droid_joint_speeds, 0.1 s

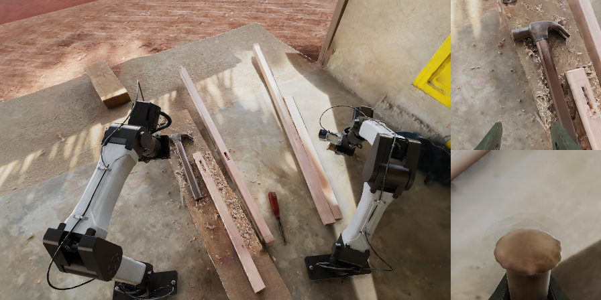R joints -22 123 88 -40 -4 -80, 435 -470 30, 27 -3 -96, 82 -52 25, 31. L joints -16 89 92 -67 -7 -14, 355 233 253, 45 1 -89, 1 -100 -1, 49. Camera -95 42 892, 56 -3 -83, -9 -100 -3

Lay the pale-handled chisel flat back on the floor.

[-0.01, 0.02, -0.12, 0.20, 0.01, 0.03, 0.77, 0.00, 0.00, 0.00, 0.00, 0.00, 0.00, 0.46]
